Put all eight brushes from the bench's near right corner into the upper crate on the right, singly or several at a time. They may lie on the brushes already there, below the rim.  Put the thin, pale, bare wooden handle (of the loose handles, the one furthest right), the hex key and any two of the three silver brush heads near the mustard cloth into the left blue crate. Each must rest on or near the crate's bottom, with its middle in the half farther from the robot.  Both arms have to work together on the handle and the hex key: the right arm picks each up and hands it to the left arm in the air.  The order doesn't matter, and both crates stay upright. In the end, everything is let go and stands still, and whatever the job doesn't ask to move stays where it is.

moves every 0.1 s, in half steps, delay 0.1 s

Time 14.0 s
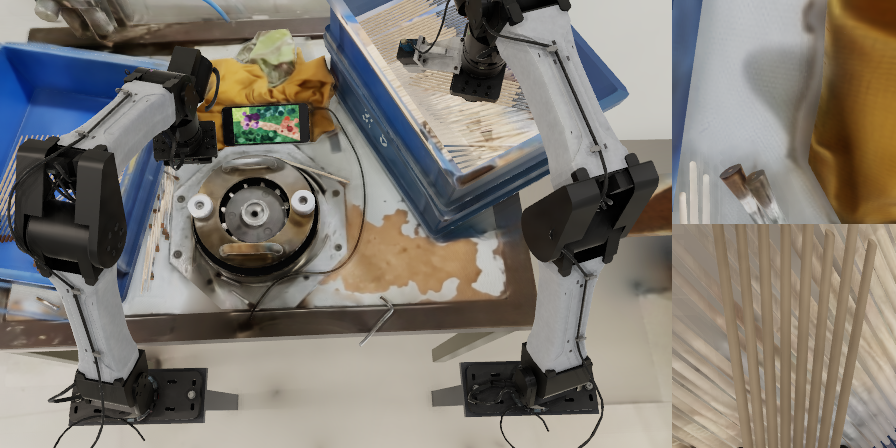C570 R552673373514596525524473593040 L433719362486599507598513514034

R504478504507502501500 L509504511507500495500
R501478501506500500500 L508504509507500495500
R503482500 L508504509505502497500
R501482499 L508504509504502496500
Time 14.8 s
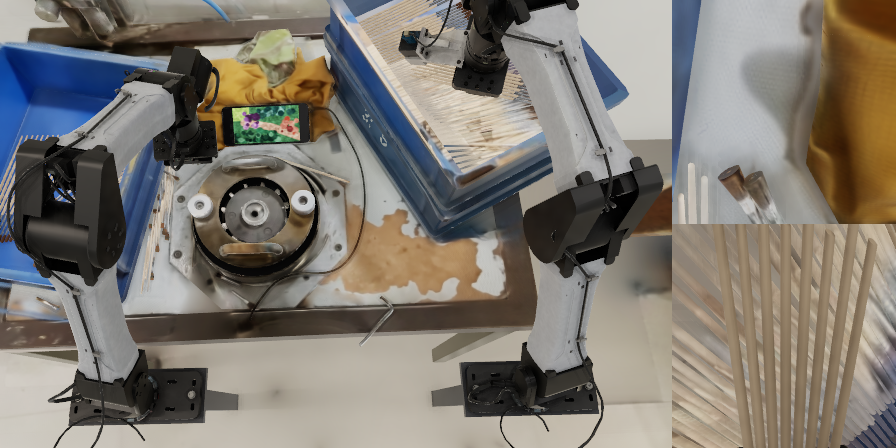C570 R553670374513595528524469592040 L433719362486599508598513514034

R501504496 L508504509504502496500
R501506496 L508504509504502496500
R500504497 L508504509504500496500
R501504499 L508504509504500496500
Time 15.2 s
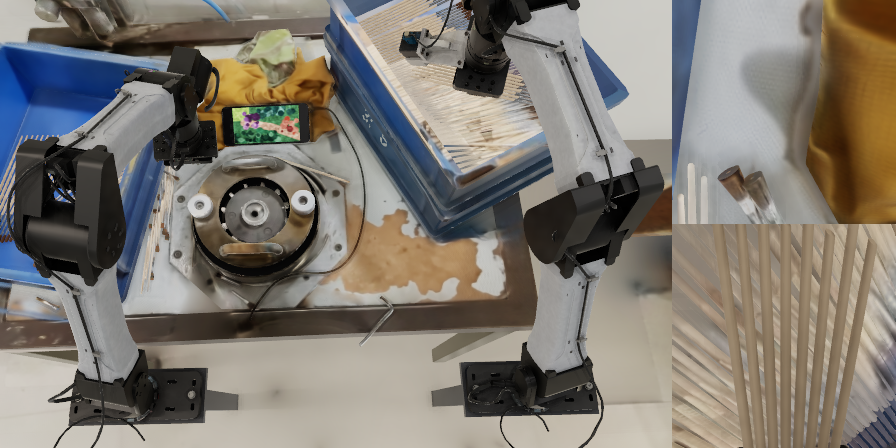C570 R553670373513595527524470592040 L433719362486599508598513514034

R501504499 L508504509
R500504500 L508504509
L506504508
L506504508
L503504505
L503504505
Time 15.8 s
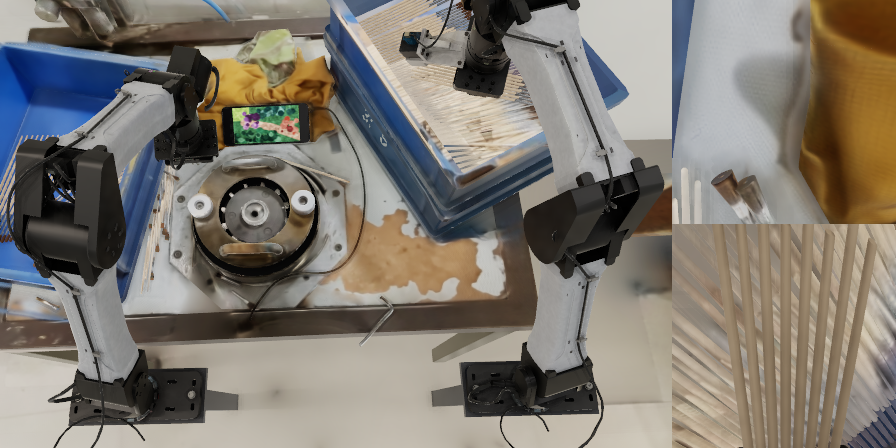C570 R553670373513595527524470592040 L433719363487599509598511514034

L502504504
L502504504
L502504504
L502504504
L502504504
L502504504
L502504504
L502504504
L502504504
R500502500500500500517 L502504504503500500483
R500502500500500500517 L500504503503500500483
R500502500500500500511 L499502501501500501491
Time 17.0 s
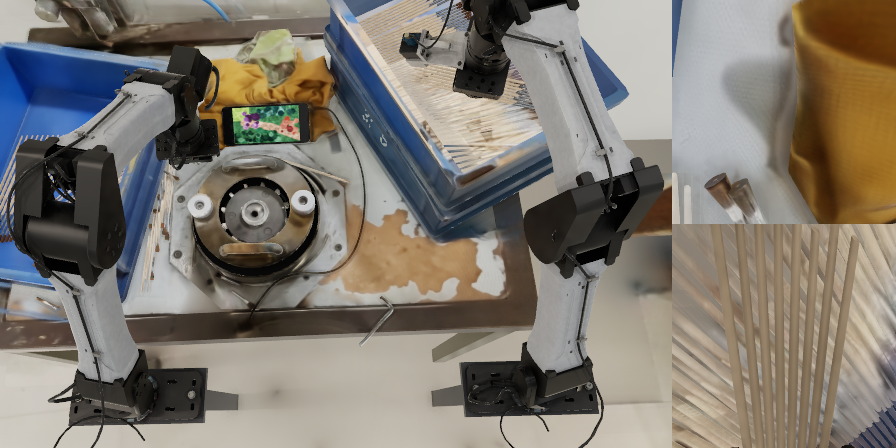C570 R553671373514595526524471593056 L435720363491599510599508514018

L494502498
L493502496
L494502498
L494502498499500504492
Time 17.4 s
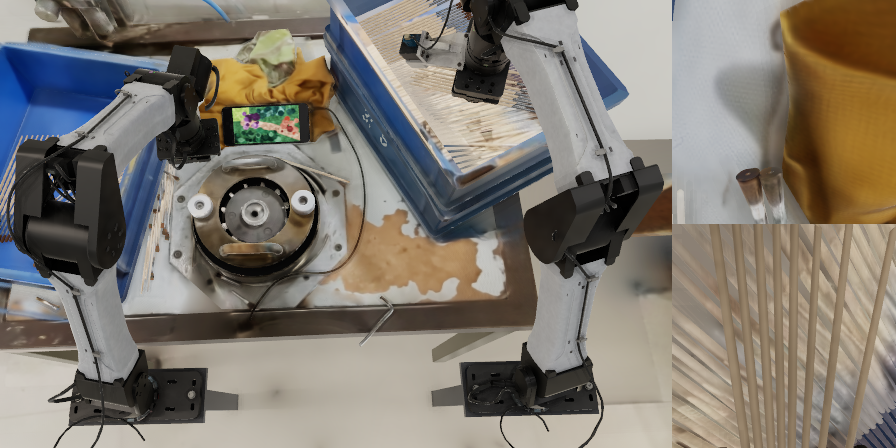C570 R553671373514595526524471593056 L435720364491599510599508514016

L494502498499500504492
R499496501 L493500496
L494500495
L494500495
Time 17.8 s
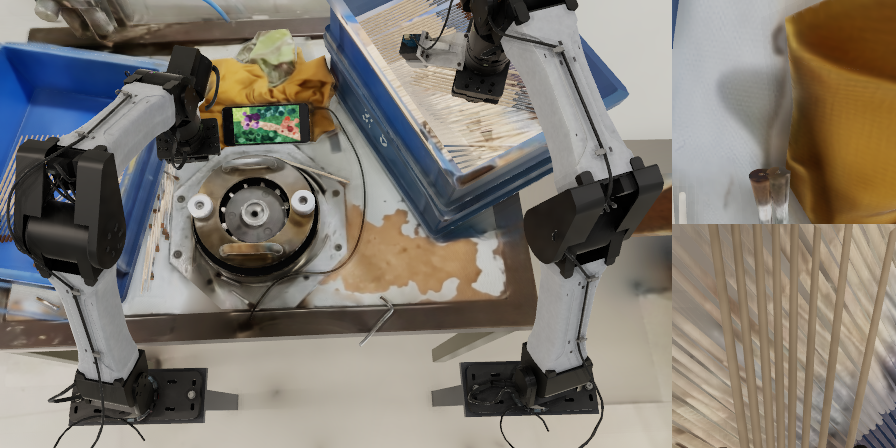C570 R553671373514595526524471593056 L434720364490599511599509514012

L496500496
L496500496
L496502496
L496500496
L496500496
L496500496
L496500496
L496500496
L497500497
hold
R499482501503500503500 L497484497
R499466501506500502500 L499466499
R489440488513508509487 L501422501497506503500
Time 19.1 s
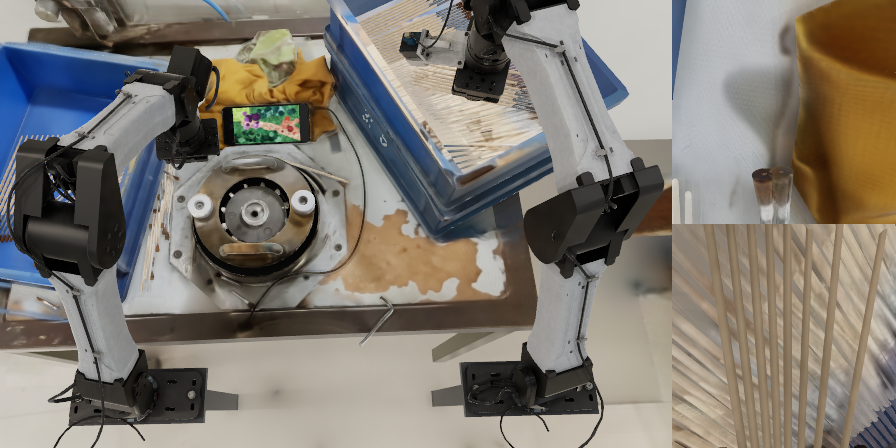C570 R553666374512594531524466591054 L433719362487599508598512513012

R481430473518516516487 L509376511499514504500
R468428437527532529493 L513334522500528506500
R452420412537544543500 L511316512498538509500
R441432392536556553500 L488322487492544506500
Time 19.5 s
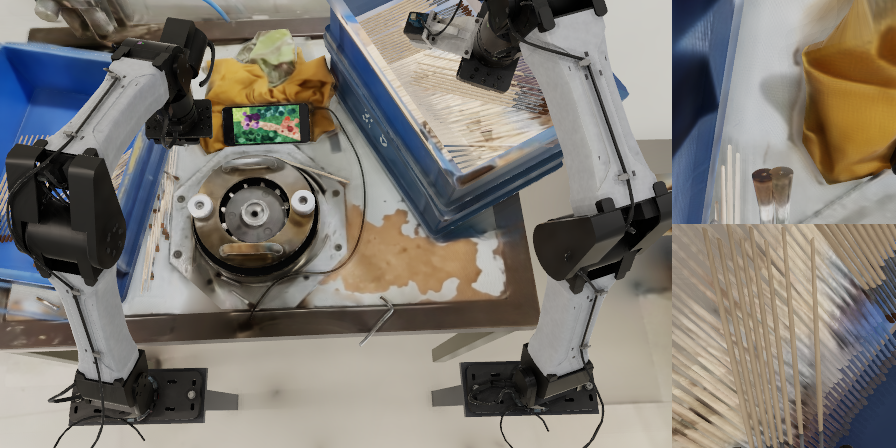C570 R549654362506590542540459582044 L433696368484598512599516503012

R434440402538564560500 L467336465487548502500
R430462407522574560500 L430376452487544494500
R430482407508580558500 L401400452490538484500
R433500404495588551487 L380446458493536478500
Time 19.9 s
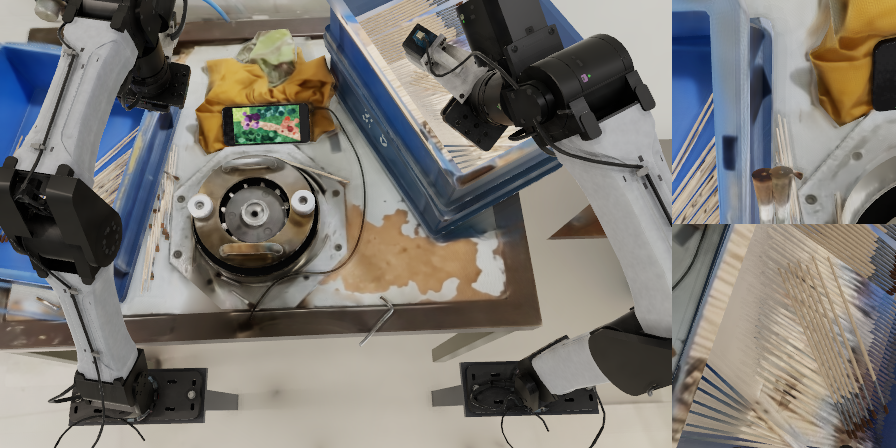C570 R536643343494583555571465561041 L420681364486599506598515484012

R446520389482594545487 L379462468501538474500
R460552382475598537492 L393496483508542473500
R467568383474602533500 L405526493511544475500
R478594392475602528500 L417552509517542478500
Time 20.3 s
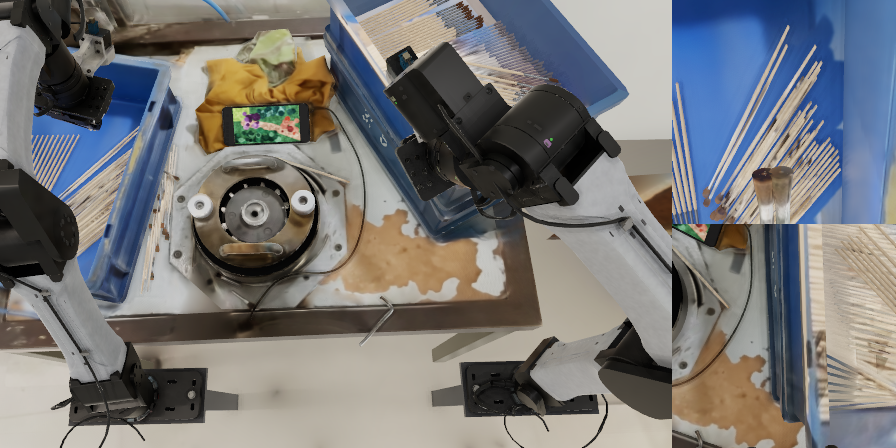C570 R526647326496588548592484537031 L399686357494600498596505474012

R484612398473602524500 L421566523524540479500
R490626409473600521500 L438566534527534481500
R486628416476598521500 L451566540529528485500
R484634422473596521500 L474560544528522487500
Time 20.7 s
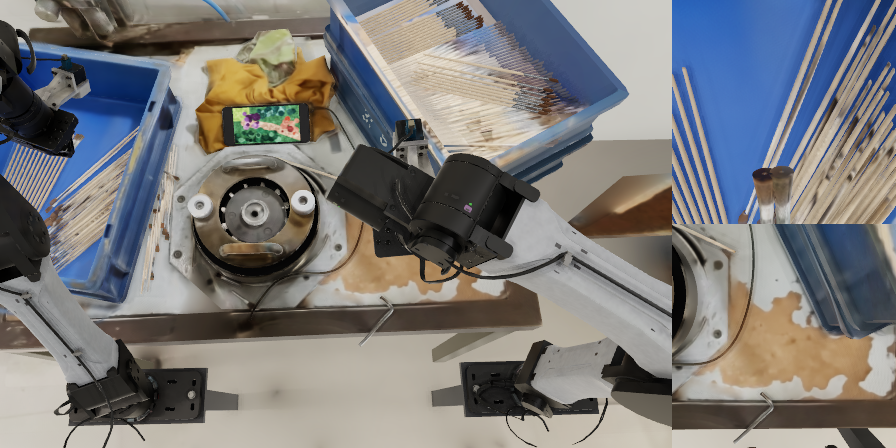C570 R523667307508594532600495492031 L384702354502600499592498461012

R478636425470594524500 L488550543526518488500
R477634429468590525500 L498534544526512491500
R477632432463588524500 L501522541525508493500
R478616440465576522500 L502514537522506493500
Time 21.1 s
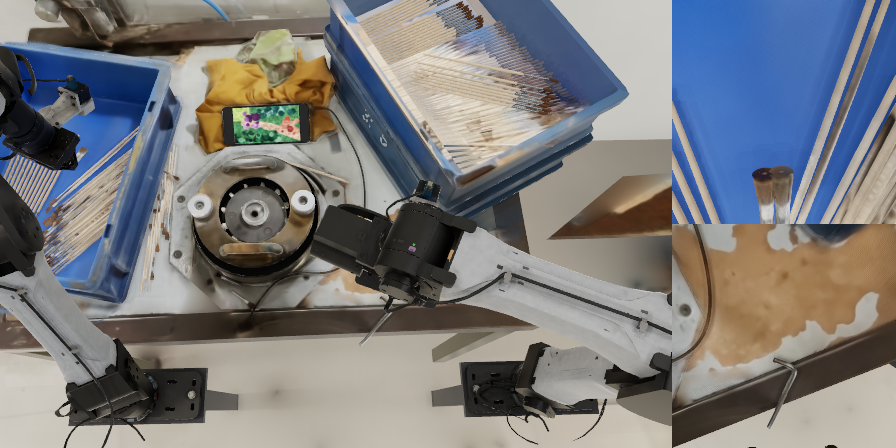C570 R522687296508599514588499453031 L383712355503600501590498456012

R480602450469566520500 L505508537521504492500
R482576463475550516500 L505504534518502492500
R488558471479538511500 L508500531518500492500
R493536483486526507500 L507496528516500490500
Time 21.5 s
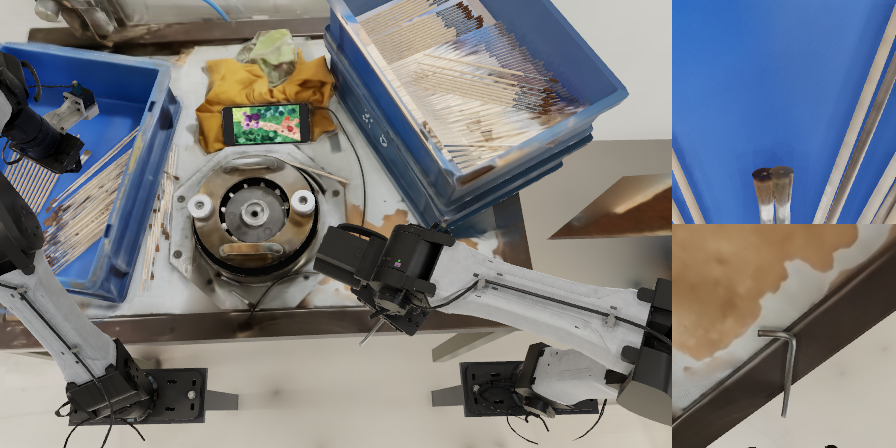C570 R519697291501600502576500435031 L382715356503600503589498455012

R502526489492518501500 L509494526516500490500
R507518493494510498500 L509490526515500492500
R512518492494508495500 L510488525515500492500
R515518492494506492500 L510488525514500491500
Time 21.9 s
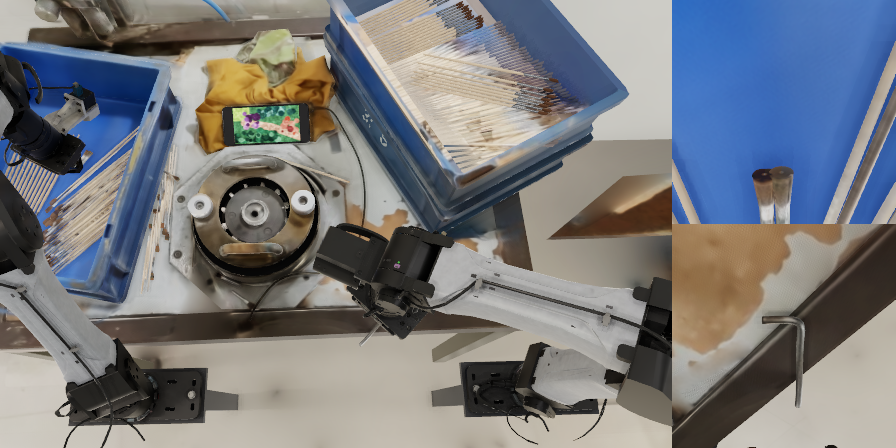C570 R517698290498600500573502432031 L382716357503600504589499455012

R518518492494506492500 L509488524514500491500
R517514493497504492500 L509488524514500491500
R514512496495502493500 L508488521512500492500
R507506498 L505488515510500495500
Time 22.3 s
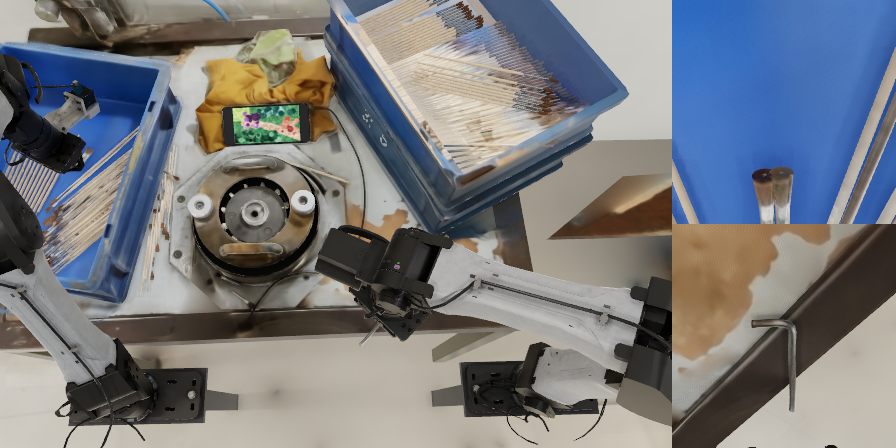C570 R518699290499600499571500430031 L383715359506600507589498455012

R506504500 L504488511505502497500
R505504497 L502490507
R504504498 L499490504
R504502498 L497490503
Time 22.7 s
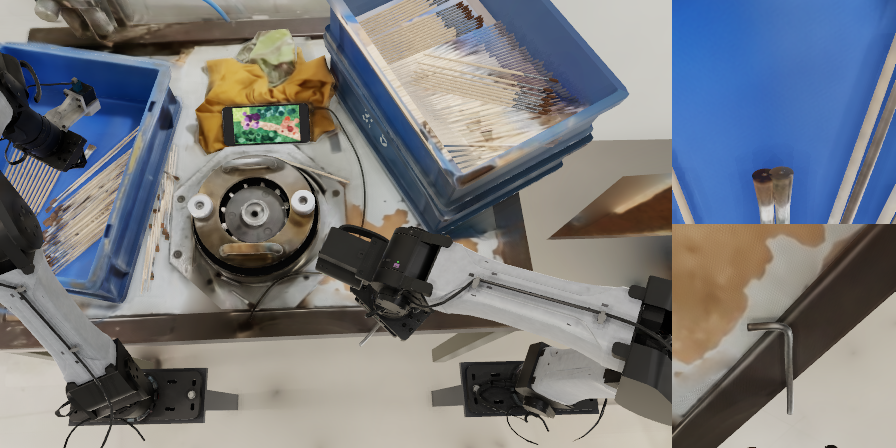C570 R519700290501600498571498430031 L383715359508599509589497455012

L497490503
L499492501
L499494499
L500498497
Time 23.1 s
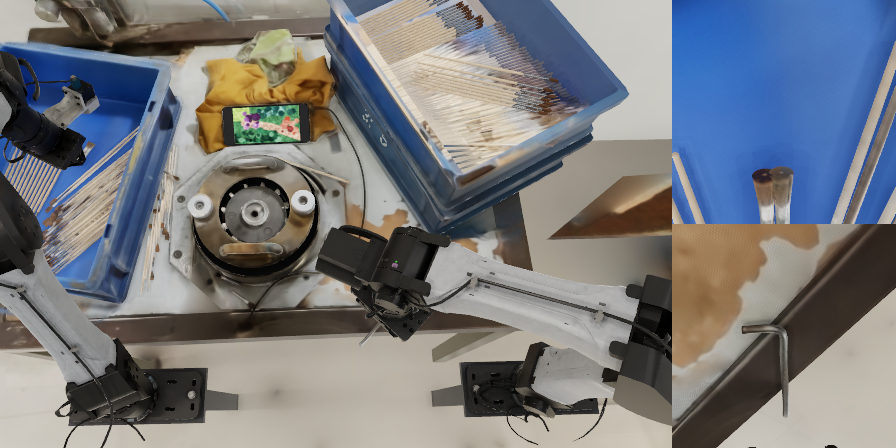C570 R519700289501600497571497430031 L383714360507599510589498454012

hold
hold
hold
hold
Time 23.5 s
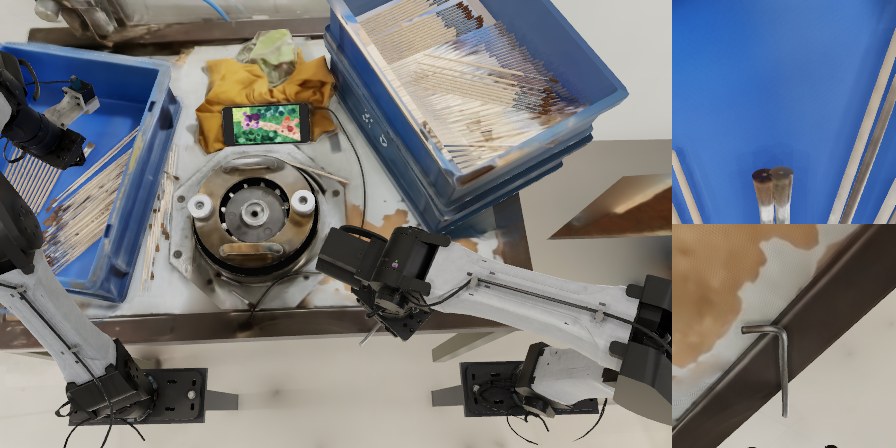C570 R519700289501600497571497430031 L383715360508599509589497454012

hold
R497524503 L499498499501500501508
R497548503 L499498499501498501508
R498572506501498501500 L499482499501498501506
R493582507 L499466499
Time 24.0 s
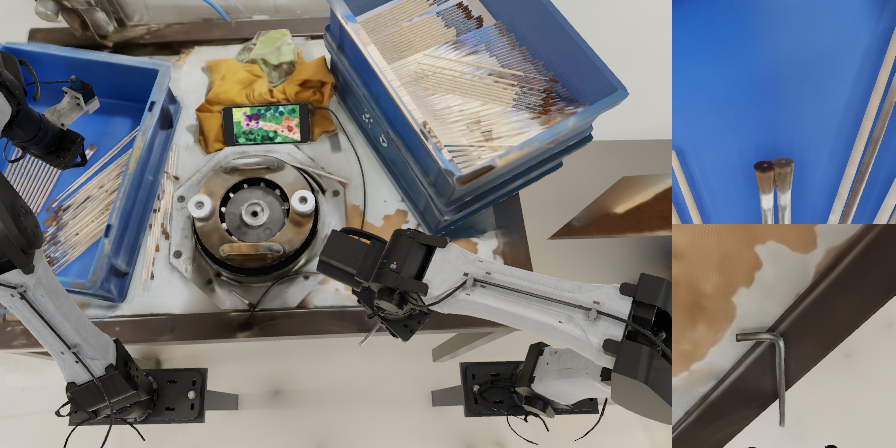C570 R521707289505600496571494430031 L383714360508599509589497454019

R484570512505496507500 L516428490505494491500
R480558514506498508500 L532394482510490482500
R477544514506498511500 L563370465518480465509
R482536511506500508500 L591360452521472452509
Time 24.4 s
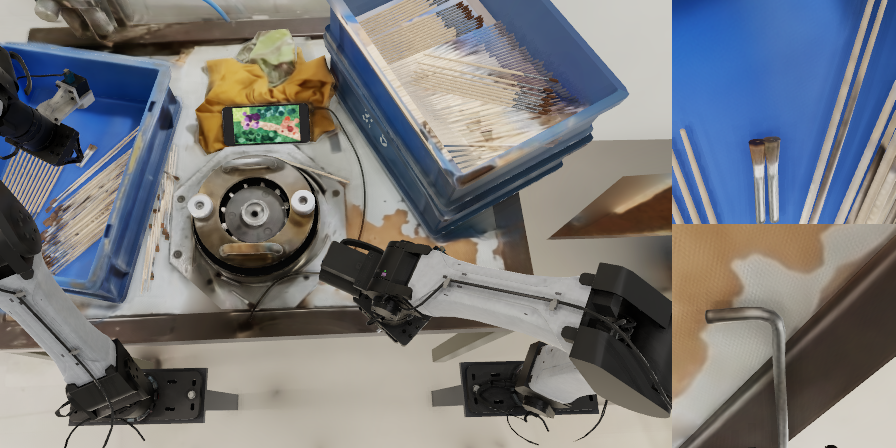C570 R521715289504600496572494431031 L386703358512598513590495457023

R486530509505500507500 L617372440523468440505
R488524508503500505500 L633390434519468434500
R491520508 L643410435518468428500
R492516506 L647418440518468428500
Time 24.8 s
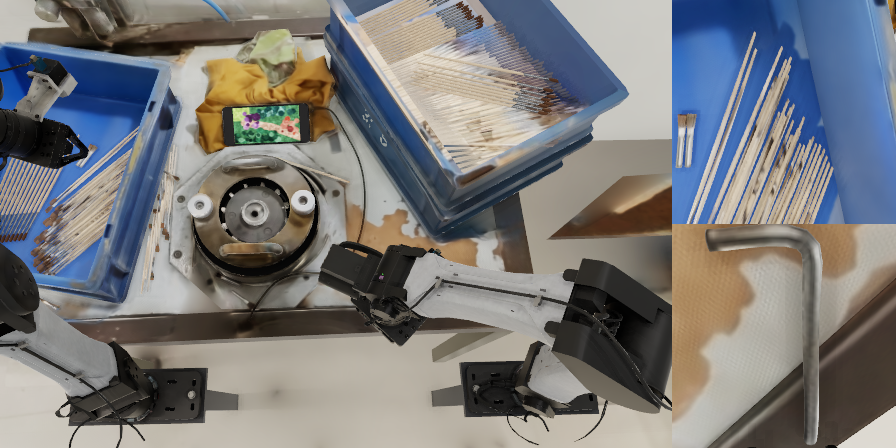C570 R520719290503600497572496431031 L404683346536589530592473471028

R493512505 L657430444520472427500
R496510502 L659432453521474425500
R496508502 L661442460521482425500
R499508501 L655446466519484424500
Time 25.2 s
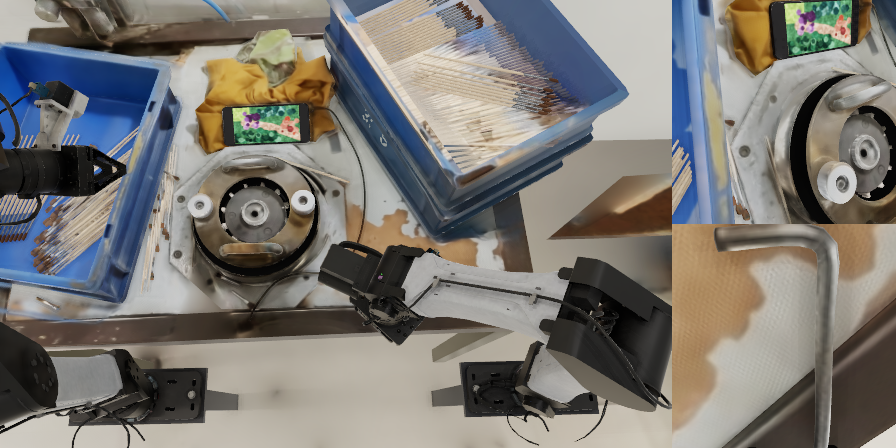C570 R520720290502600497572497431031 L428675334557571542582447478028

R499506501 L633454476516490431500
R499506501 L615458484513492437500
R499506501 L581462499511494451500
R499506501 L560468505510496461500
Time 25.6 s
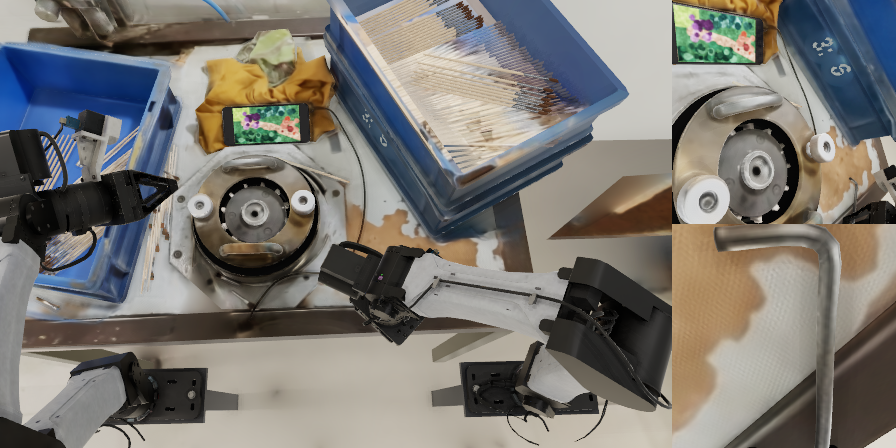C570 R520720290502600497572497431031 L444672328570554547568430479028

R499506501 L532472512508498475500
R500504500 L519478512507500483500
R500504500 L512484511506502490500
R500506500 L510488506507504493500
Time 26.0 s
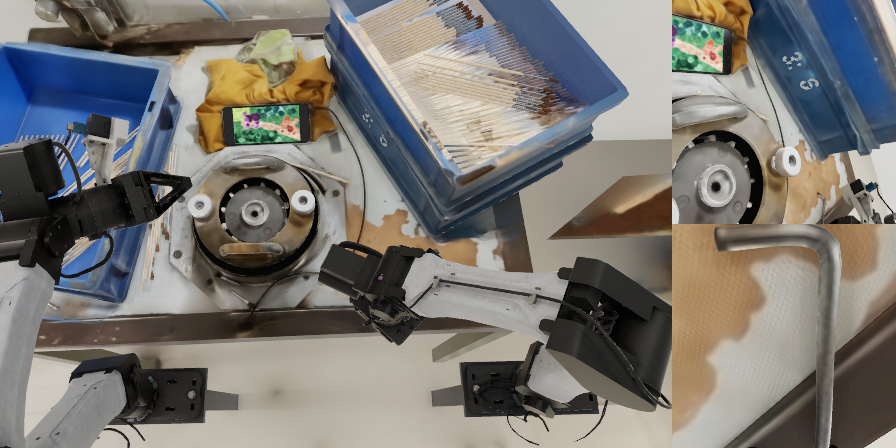C570 R520720290502600497572497431031 L447670329573547550562425480028

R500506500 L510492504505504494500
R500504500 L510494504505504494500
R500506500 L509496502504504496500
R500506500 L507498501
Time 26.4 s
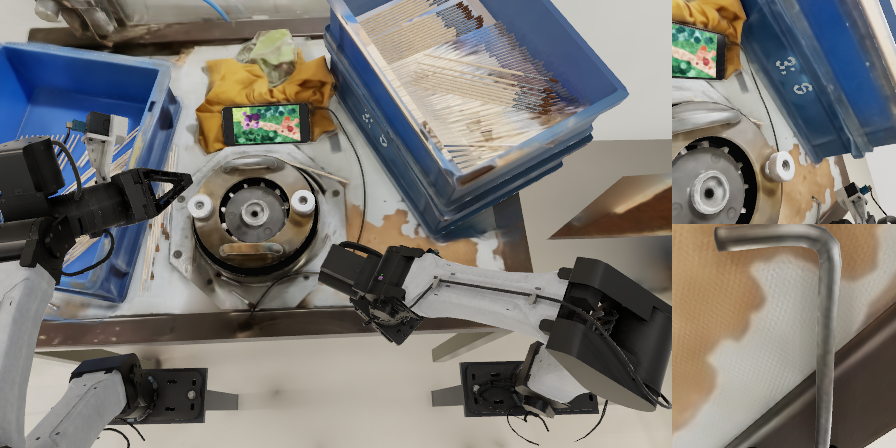C570 R520720290502600497572497431031 L447669330574544550561424478028

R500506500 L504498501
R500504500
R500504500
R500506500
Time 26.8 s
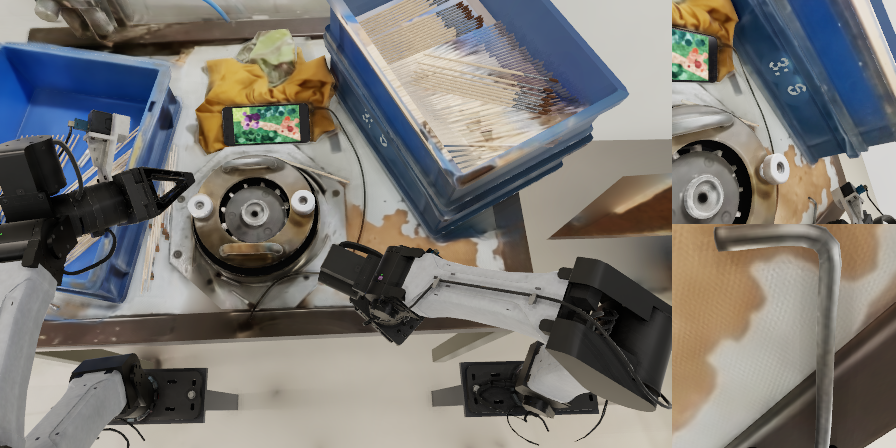C570 R520720290502600497572497431031 L448669330575543550560423476028

R500506500
R501488501
R503470503
R524458521504502498500
R545446540505506497500
R556454552508508497500
R559468554510504495500
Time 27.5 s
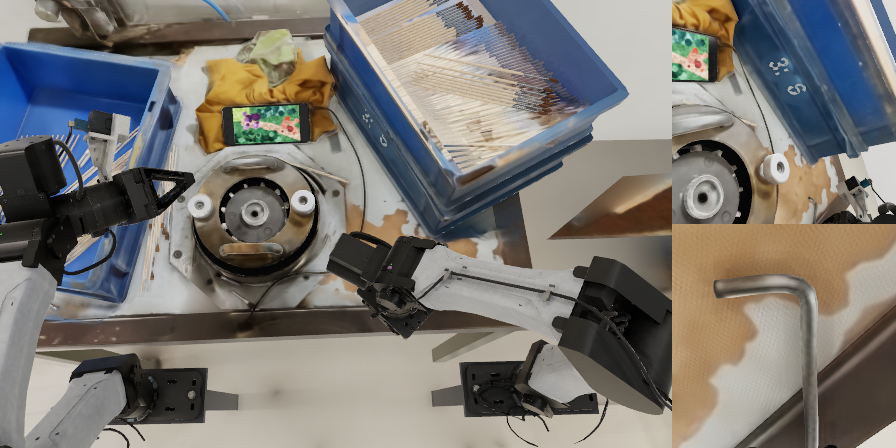C570 R525716296502600498568497427031 L448669330575543550560423476028

R548492540508500494500
R540508524507498493500
R523514513505496494500
R508514512507496498500
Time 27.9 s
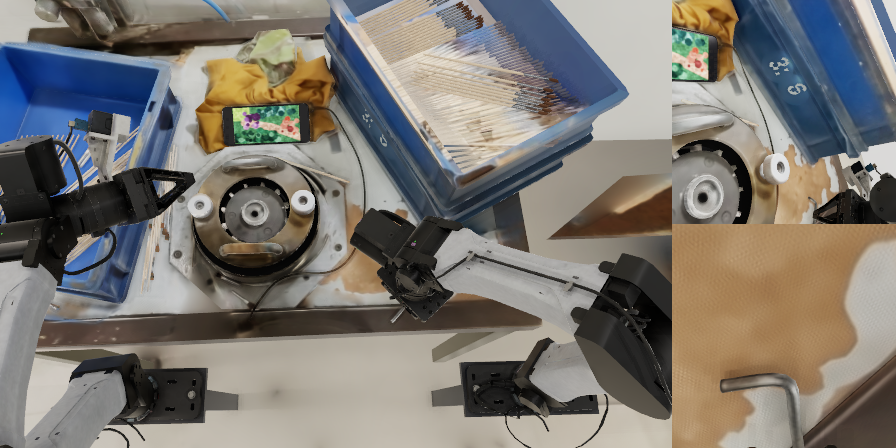C570 R531718299505600498568495427031 L448669330575543550560423476028

R499512513507498501500
R499514510
R501510508
R499508510
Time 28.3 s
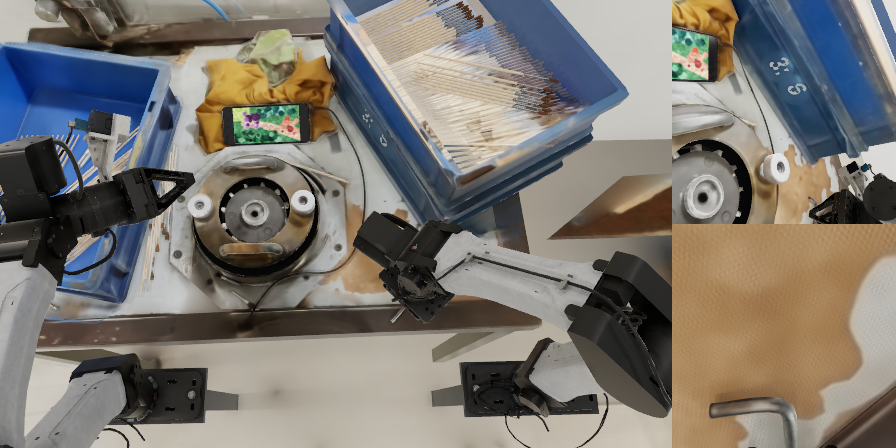C570 R531720299504600499568496427031 L448669330575543550560423476028

R501506508
R501506508
R502506507
R502506507
R502506507
R502506507
R502506507
R502506507
R502506507
R502506507
R502506507
R502506507
R502506507
R502506507504500498479
R502506507504500498479
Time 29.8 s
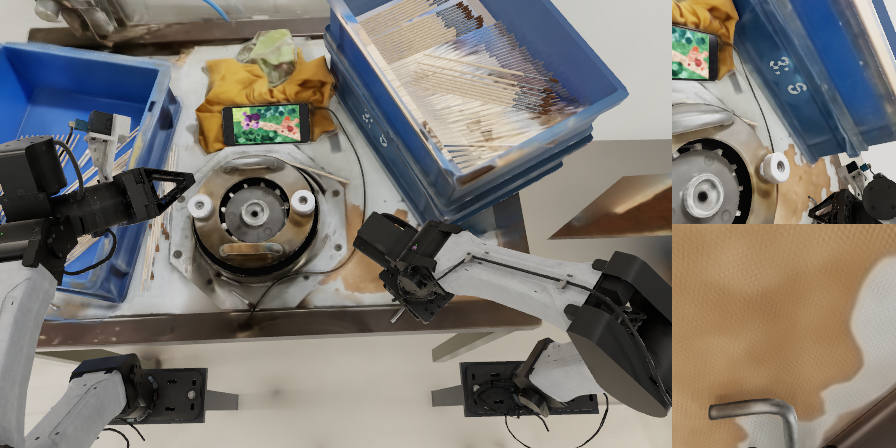C570 R530720300503600501568499427016 L448669330575543550560423477028

R504504504503500497489
R511504499
R511504499
R511504499
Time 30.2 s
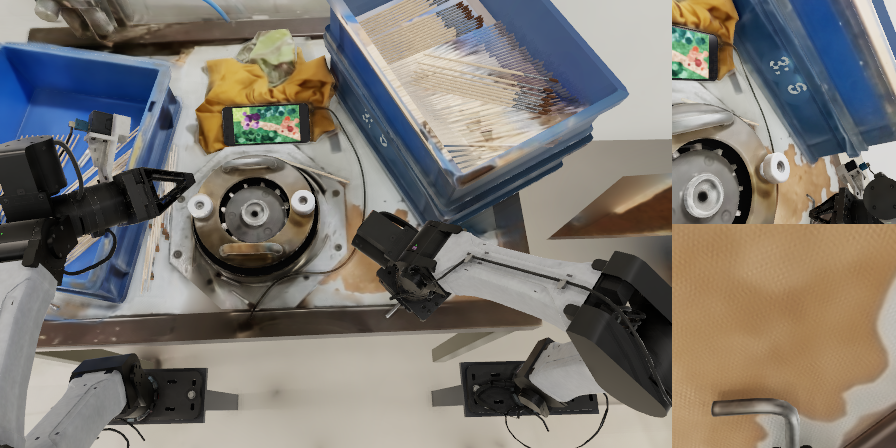C570 R530720301502600502569500427010 L448669330575543550560423477028

R511504499500500494491
R510504498500500494491
R510498498
R510498498
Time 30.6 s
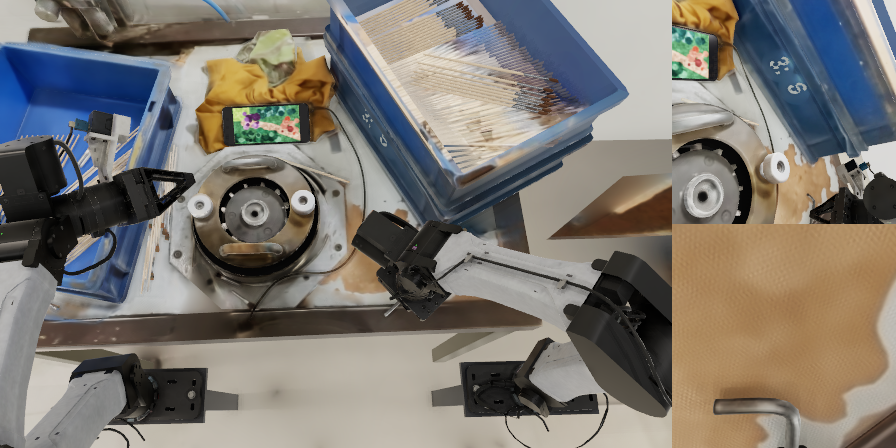C570 R530720301502600502569500427005 L448669330575543550560423477028

R511498496
R510482498
R511466496
R499444486513500503496
R480424480528500514496
R441408480549500541496
R418412475563500558496
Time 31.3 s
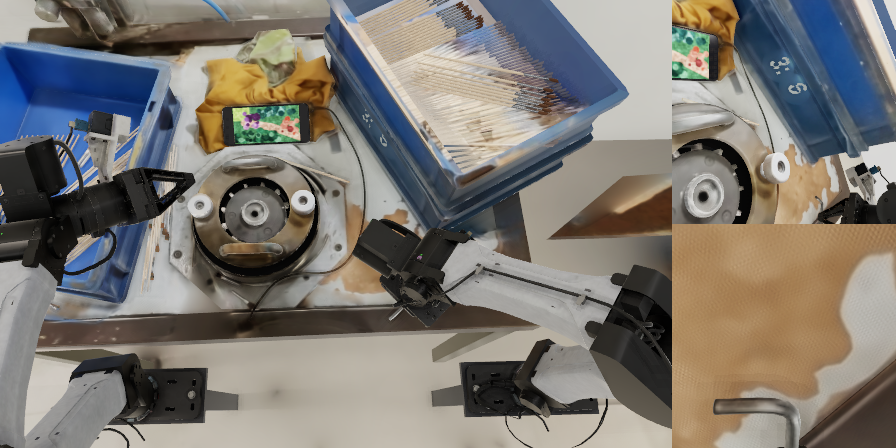C570 R528712296497599515572513432005 L448669330575544550560423477028

R394414505561496564496
R368404538556490566496
R346394580549482562496
R339386595546472557496
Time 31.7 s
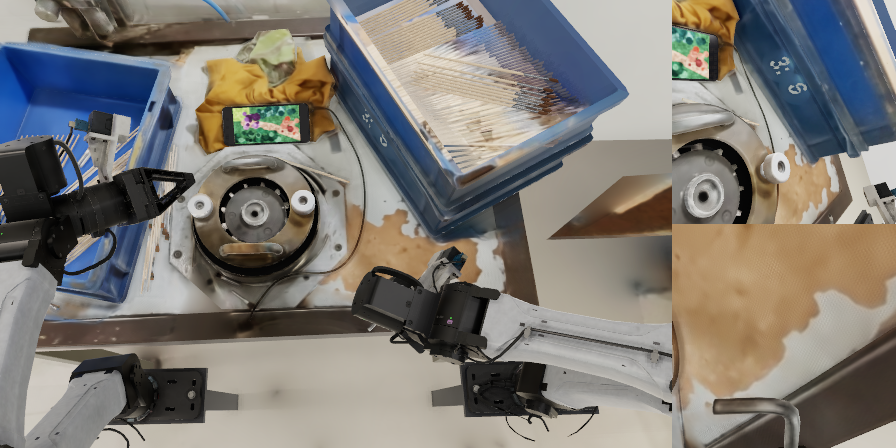C570 R515706298474590536571543444005 L448669330575544550560423477028

R331378607541460553496
R327370614541452553496
R327366611539444556496
R329364605538436557496
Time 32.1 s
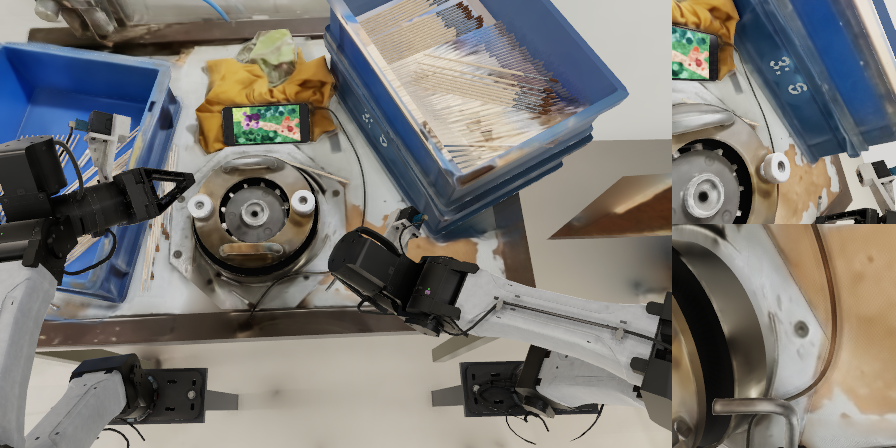C570 R499699313458580542571558461005 L448669330575544550560423477028

R331360604538432560496
R331352601539430561496
R333348595542428561496
R338344589542428561496
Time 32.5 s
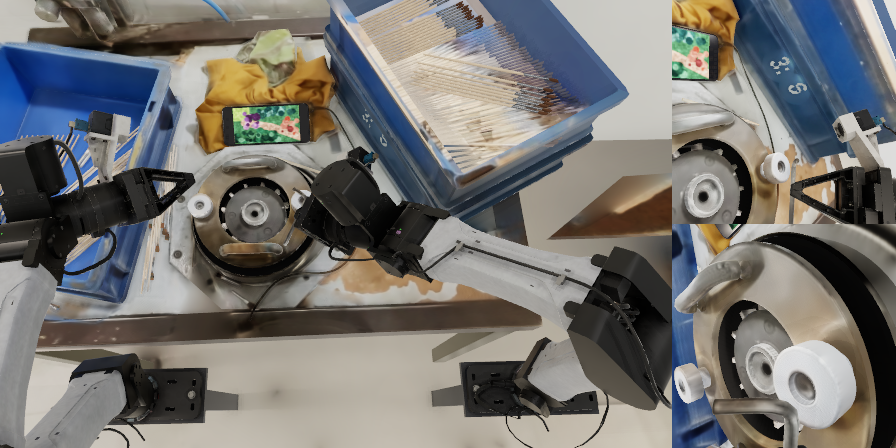C570 R477690334432565534565574487005 L448669330575544550560423477028

R360350574540434557496
R379358558539442553496
R409374534534452543496
R427384519529462539496
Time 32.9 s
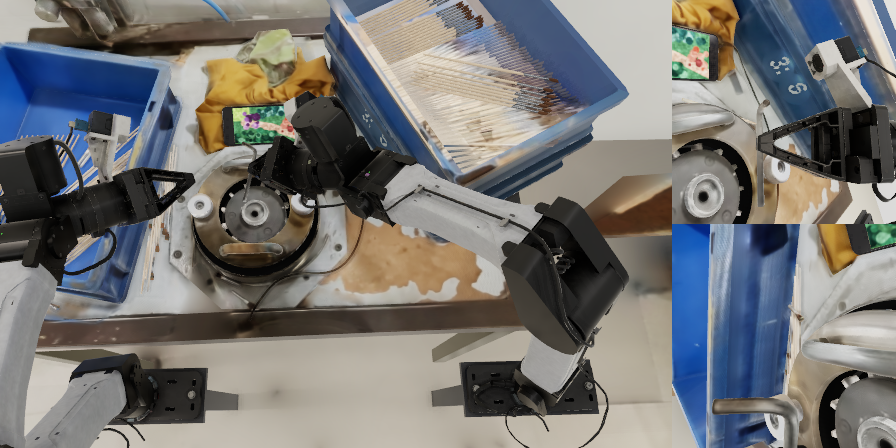C570 R463683345417552523554584507005 L448669330575544550560423477028

R448398505523472531496
R462404501520478529496
R470410500518484524496
R472412502518486524496
